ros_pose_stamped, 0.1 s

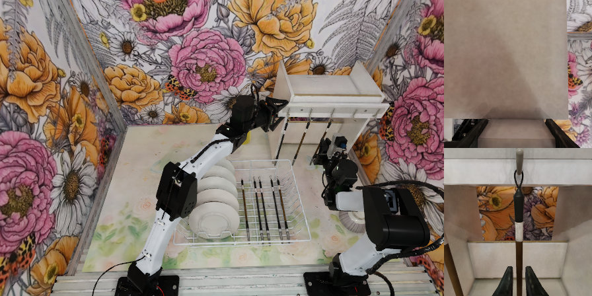R 441 -338 216, 99 -5 11, -5 -100 0, 14. L 492 -166 333, 44 -90 -1, 1 -1 100, 59. Camera -137 63 868, 65 -1 -76, -2 -100 -1
right_pose: {position: {x: 0.4406, y: -0.3382, z: 0.2159}, orientation: {x: 0.668, y: -0.016, z: 0.744, w: 0.017}}
right_gripper: {position: 0.0145}
left_pose: {position: {x: 0.4924, y: -0.1660, z: 0.3325}, orientation: {x: 0.693, y: 0.165, z: 0.157, w: 0.684}}
left_gripper: {position: 0.0593}

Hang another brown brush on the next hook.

right_pose: {position: {x: 0.4107, y: -0.3253, z: 0.2245}, orientation: {x: 0.710, y: -0.011, z: 0.704, w: 0.016}}
right_gripper: {position: 0.0142}
left_pose: {position: {x: 0.4925, y: -0.1661, z: 0.3326}, orientation: {x: 0.693, y: 0.165, z: 0.157, w: 0.684}}
left_gripper: {position: 0.0468}
